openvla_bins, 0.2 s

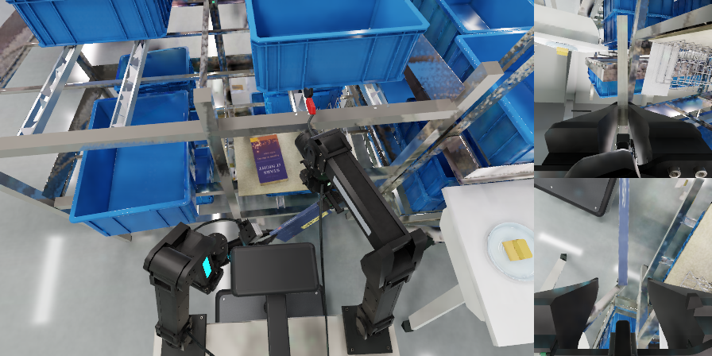R 143 56 815, 9 49 87, -45 -76 47, 48. L 16 170 884, 90 -31 32, -43 -76 48, 11. Camera 979, 0 -38 -92

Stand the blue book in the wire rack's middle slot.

130 135 140 128 128 128 141 128 128 128 128 128 128 0
